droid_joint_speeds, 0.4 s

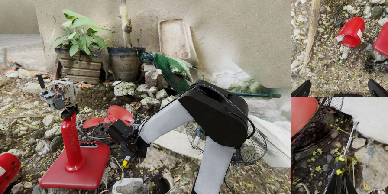R joints 31 91 41 -14 31 57, 324 -211 52, 59 -26 -77, -53 -84 -13, 14. L joints 14 77 96 -84 5 12, 273 352 310, 43 1 -90, 0 -100 -1, 95. Camera -107 -39 571, 77 -41 -49, -47 -88 0

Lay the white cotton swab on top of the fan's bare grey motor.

[0.00, 0.00, 0.00, -0.01, -0.01, 0.01, 0.85, 0.00, 0.00, 0.00, 0.00, 0.00, 0.00, 0.00]
